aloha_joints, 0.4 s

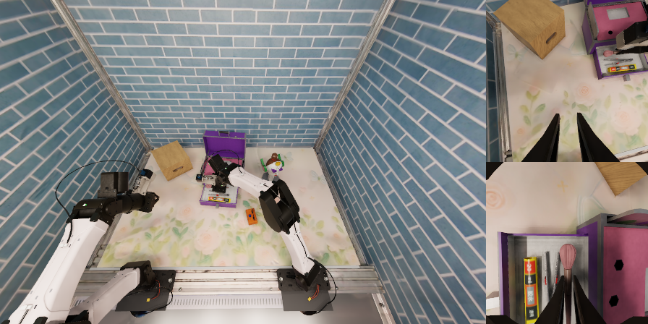R joints 42 129 105 -39 -6 -45, 395 73 66, 26 39 -88, 96 -9 25, 13. L joints 4 58 57 -55 9 13, 261 295 196, 56 -12 -82, -21 -98 0, 25. Camera -54 -58 801, 64 -1 -77, -1 -100 1
[0.067, 1.008, 0.991, -0.959, 0.158, 0.223, 0.27, 0.731, 2.249, 1.835, -0.676, -0.110, -0.784, 0.14]

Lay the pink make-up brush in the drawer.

[0.067, 1.008, 0.991, -0.961, 0.158, 0.223, 0.27, 0.728, 2.268, 1.795, -0.609, -0.111, -0.788, 0.06]
